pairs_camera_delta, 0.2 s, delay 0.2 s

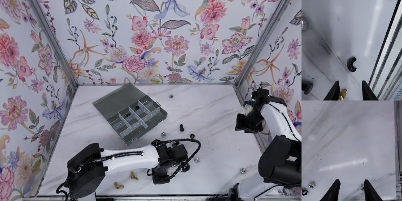R 440 142 834, 1 54 84, 97 21 -14, 41. L 38 335 765, 1 64 77, 12 77 -63, 37. Camera 870, -1 -64 -76

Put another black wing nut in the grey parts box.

R: position x=+0 y=+0 z=+0 rotation rx=+0.1 ry=+0.0 rz=+0.0 grip=-1 | L: position x=-2 y=+4 z=+2 rotation rx=-0.2 ry=-0.6 rz=-0.1 grip=+1
